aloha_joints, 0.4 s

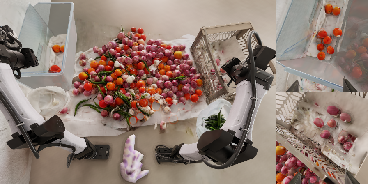R joints -28 98 99 -52 0 20, 400 -448 259, 56 -30 -77, -67 -71 -22, 57. L joints 32 106 134 -86 0 10, 347 446 339, 46 29 -84, 40 -91 -10, 56. Camera 53 -13 837, 34 0 -94, 4 -100 1
[0.554, 1.844, 2.335, -1.496, 0.001, 0.177, 0.61, -0.497, 1.706, 1.725, -0.901, 0.003, 0.342, 0.62]

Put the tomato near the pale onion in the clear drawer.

[0.554, 1.866, 2.292, -1.481, 0.007, 0.166, 0.61, -0.497, 1.706, 1.725, -0.901, 0.003, 0.342, 0.62]
